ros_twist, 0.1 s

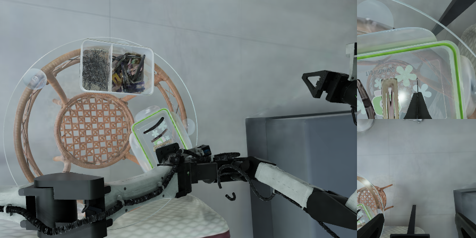R 274 -445 413, 47 0 -88, 0 -100 0, 94. L 56 -148 120, 12 -33 -94, -94 -33 0, 1. Camera 142 202 898, 3 -44 -90, 1 -90 44

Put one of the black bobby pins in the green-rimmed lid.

right_twist: {linear: {x: 0.000, y: 0.000, z: 0.000}, angular: {x: 0.00, y: 0.00, z: 0.00}}
right_gripper: {position: 0.094}
left_twist: {linear: {x: 0.000, y: 0.000, z: 0.000}, angular: {x: 0.00, y: 0.00, z: 0.00}}
left_gripper: {position: 0.026}
